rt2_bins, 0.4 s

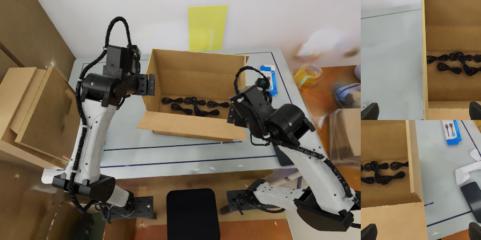R 234 -209 332, 64 -20 -74, -29 -96 1, 94. L 369 157 363, 67 -13 -73, -19 -98 0, 94. Camera -86 26 895, 48 -1 -88, -6 -100 -2

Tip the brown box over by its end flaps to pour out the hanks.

0 171 118 127 128 125 129 0 156 122 119 128 128 128 0
